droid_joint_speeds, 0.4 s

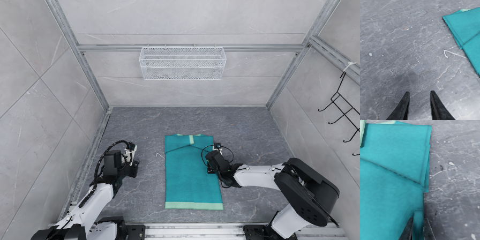R joints 42 98 38 4 25 32, 317 -120 17, 66 1 -75, 1 -100 0, 12. L joints 3 64 22 -5 13 14, 292 284 69, 68 -19 -71, -27 -96 0, 30. Camera -47 64 799, 64 0 -77, 0 -100 0

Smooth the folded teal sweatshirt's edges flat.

[0.10, -0.06, 0.26, -0.50, 0.20, -0.01, 1.00, 0.00, 0.00, 0.00, 0.00, 0.00, 0.00, 0.68]
